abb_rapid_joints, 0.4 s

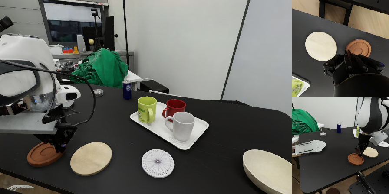R joints 11 25 8 -162 24 189 -17, 323 78 24, 1 0 -100, -19 98 0, 10. Camera 33 -261 392, 89 17 -43, 20 -98 3
MoveAbsJ [10.8,25.3,8.3,-161.6,24.1,188.9,-16.9], vmax, fine, tool0;
g_MoveTo 10.3;

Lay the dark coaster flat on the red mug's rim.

MoveAbsJ [17.7,13.3,-5.0,-162.9,20.5,176.6,-18.8], vmax, fine, tool0;
g_MoveTo 0.3;
